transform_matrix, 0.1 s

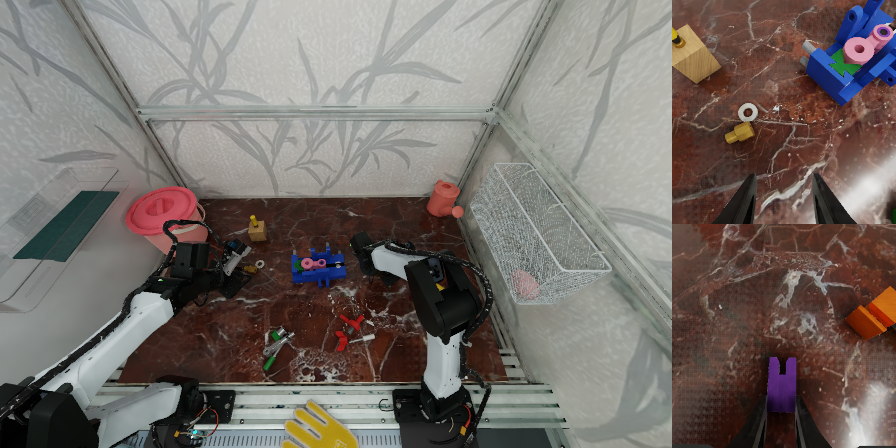R 377 -263 28, 34 -59 -74, -87 -49 -1, 20. L 308 211 126, 55 -38 -75, -57 -82 0, 36. Camera -53 -57 797, 64 0 -77, 0 -100 0
right matrix: 0.357 -0.871 0.338 0.377 -0.644 -0.491 -0.586 -0.263 0.676 -0.008 -0.736 0.028; gripper: 0.020
left matrix: 0.613 -0.568 0.549 0.308 -0.427 -0.823 -0.376 0.211 0.665 -0.004 -0.747 0.126; gripper: 0.036

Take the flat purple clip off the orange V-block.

right matrix: 0.344 -0.872 0.349 0.383 -0.640 -0.490 -0.592 -0.260 0.687 -0.019 -0.726 0.030; gripper: 0.009
left matrix: 0.613 -0.568 0.548 0.308 -0.427 -0.823 -0.376 0.211 0.665 -0.004 -0.747 0.126; gripper: 0.037
